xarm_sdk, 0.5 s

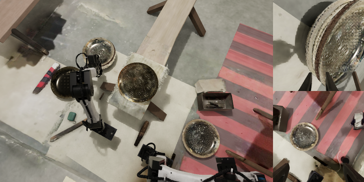R 116 -456 472, 28 -40 -87, -83 -56 -1, 94. L 376 456 120, 44 31 -84, 69 48 54, 24. Camera 67 -32 1218, 24 13 -96, 47 -88 0
right.set_servo_cartesian([115.7, -455.6, 471.7, -179.6, -29.4, -56.1])
right.set_gripper_position(850)
left.set_servo_cartesian([375.6, 455.8, 119.6, 147.3, -0.3, 124.6])
left.set_gripper_position(216)

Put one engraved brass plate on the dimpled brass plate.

right.set_servo_cartesian([115.9, -455.4, 471.8, -179.6, -29.4, -56.2])
left.set_servo_cartesian([385.8, 461.0, 113.9, 145.6, -0.3, 124.1])
left.set_gripper_position(205)
